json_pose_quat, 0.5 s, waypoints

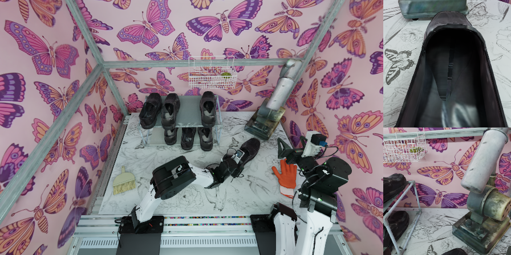R 233 -326 351, 99 10 -4, 9 -99 -3, 92. L 288 -177 76, 65 -64 -40, -71 -70 -3, 69. Camera -127 65 868, 64 0 -77, -1 -100 -1
{"right": {"position": [0.233, -0.326, 0.351], "rotation": [0.045, -0.720, -0.022, -0.692], "gripper": 0.092}, "left": {"position": [0.288, -0.177, 0.076], "rotation": [0.199, 0.770, -0.328, 0.509], "gripper": 0.069}}

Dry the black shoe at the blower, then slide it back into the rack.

{"right": {"rotation": [0.046, -0.720, -0.022, -0.692]}, "left": {"position": [0.313, -0.201, 0.204], "rotation": [0.154, 0.797, -0.333, 0.480], "gripper": 0.027}}
